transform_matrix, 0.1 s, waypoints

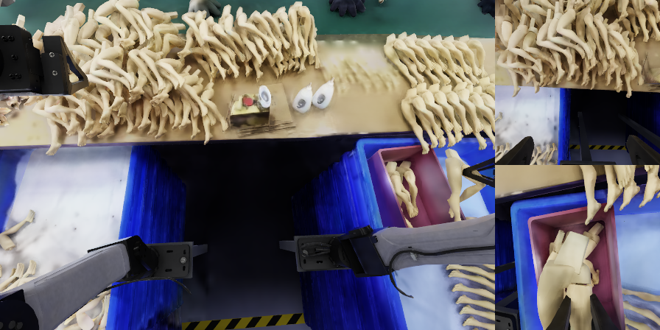R 157 -524 110, 33 22 -92, -4 -97 -25, 18. L 272 278 304, 44 1 -90, 3 -100 0, 92. Camera 39 2 571, 32 -3 -95, -5 -100 2
right matrix: 0.943 -0.042 0.330 0.157 -0.122 -0.967 0.225 -0.524 0.309 -0.252 -0.917 0.110; gripper: 0.018
left matrix: 0.895 0.028 0.445 0.272 0.024 -1.000 0.014 0.278 0.445 -0.001 -0.895 0.304; gripper: 0.092

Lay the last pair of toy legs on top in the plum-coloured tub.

right matrix: 0.943 -0.038 0.331 0.158 -0.119 -0.966 0.229 -0.525 0.311 -0.255 -0.916 0.107; gripper: 0.005
left matrix: 0.895 0.027 0.445 0.272 0.024 -1.000 0.013 0.278 0.446 -0.001 -0.895 0.305
